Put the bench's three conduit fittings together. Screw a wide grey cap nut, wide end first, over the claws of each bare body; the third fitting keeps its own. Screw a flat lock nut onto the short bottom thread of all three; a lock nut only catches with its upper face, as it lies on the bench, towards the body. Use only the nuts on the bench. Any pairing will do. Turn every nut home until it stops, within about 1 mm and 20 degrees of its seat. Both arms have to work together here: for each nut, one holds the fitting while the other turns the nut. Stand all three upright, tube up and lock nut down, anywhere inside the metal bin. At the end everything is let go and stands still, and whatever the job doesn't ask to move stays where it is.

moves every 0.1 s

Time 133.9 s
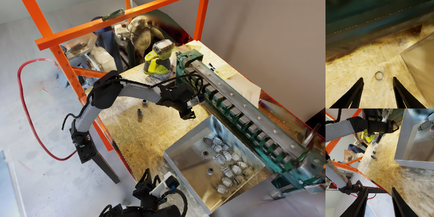C555 R495671301502539592568567470046 L546702387562577514523500403057

hold
hold
L501498499
L501498499
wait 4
L501507499
L502515499
L501523499
L499529499
L499529499
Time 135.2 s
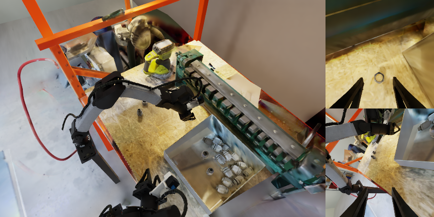C555 R495671301502539592568567470046 L546707387562577514523500403057

L500523500
L501514500
L501511500
L500512500
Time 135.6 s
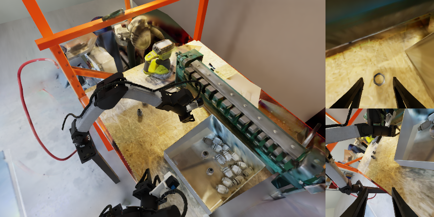C555 R495671301502539592568567470046 L546710387562577514523500403057

L499515499
L497519499
L497519499
L498515499
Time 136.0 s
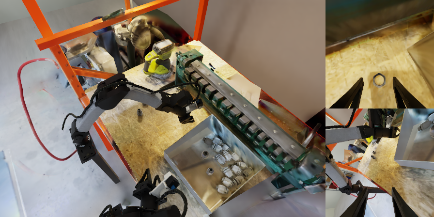C555 R495671301502539592568567470046 L546713387563577514523500403057

L499511499
L499508499
L499508499
L498508499
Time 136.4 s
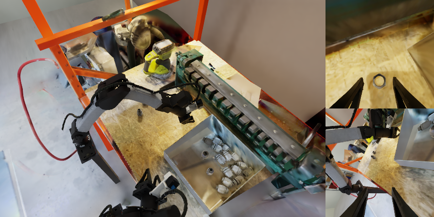C555 R495671301502539592568567470046 L547713387563576515523500403057

L498509499
L498508499
L498506499
L499503499
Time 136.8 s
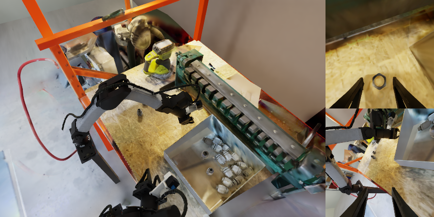C555 R495671301502539592568567470046 L546715387562577514523500403057

hold
hold
hold
hold
L499501499500500500460
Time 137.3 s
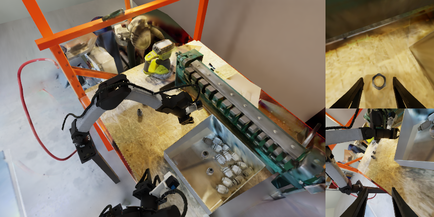C555 R495671301502539592568567470046 L546715387563577515523500403048

L499501499500500500460
L499501499500500500462
L498501501500500501475
L498501501500500501475
